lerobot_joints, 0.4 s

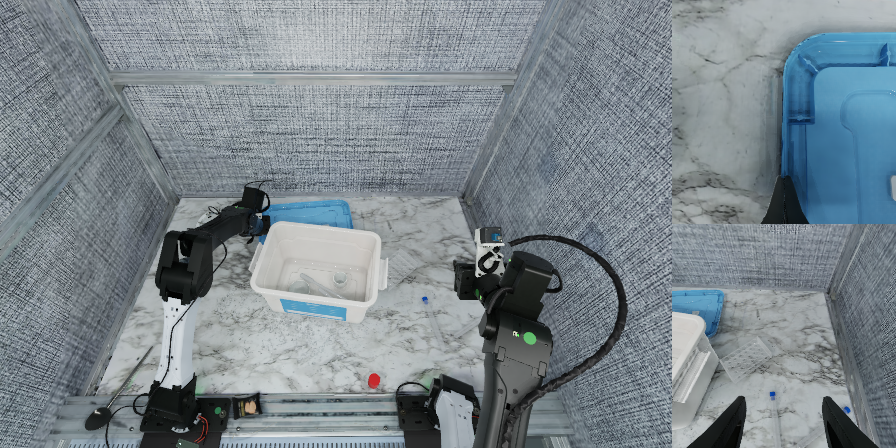R joints -23 41 61 -51 -18 -14, 232 -347 306, 86 -4 -51, -2 -100 4, 54. L joints -12 135 104 -28 -10 -14, 564 212 25, 53 6 -84, 8 -100 -1, 1. Camera -131 -53 877, 64 -1 -77, -1 -100 0
{"right_j1.pos": -23.3, "right_j2.pos": 41.4, "right_j3.pos": 60.7, "right_j4.pos": -51.4, "right_j5.pos": -17.9, "right_j6.pos": -13.6, "right_grip.pos": 59, "left_j1.pos": -11.8, "left_j2.pos": 135.3, "left_j3.pos": 104.2, "left_j4.pos": -27.9, "left_j5.pos": -9.7, "left_j6.pos": -14.3, "left_grip.pos": 1}

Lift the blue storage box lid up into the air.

{"right_j1.pos": -23.3, "right_j2.pos": 41.4, "right_j3.pos": 60.7, "right_j4.pos": -51.4, "right_j5.pos": -17.9, "right_j6.pos": -13.6, "right_grip.pos": 59, "left_j1.pos": -10.2, "left_j2.pos": 133.8, "left_j3.pos": 108.6, "left_j4.pos": -31.8, "left_j5.pos": -5.8, "left_j6.pos": -15.3, "left_grip.pos": 0}
